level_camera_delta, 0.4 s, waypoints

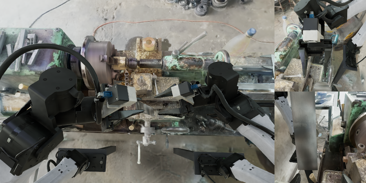R 64 503 104, -97 19 -15, -14 6 99, 49. L -5 397 80, 92 36 14, 16 -2 -99, 24. Camera 1722, -2 96 28, 100 2 0

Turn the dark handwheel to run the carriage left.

R509505470528478489501 L487500530496466506476
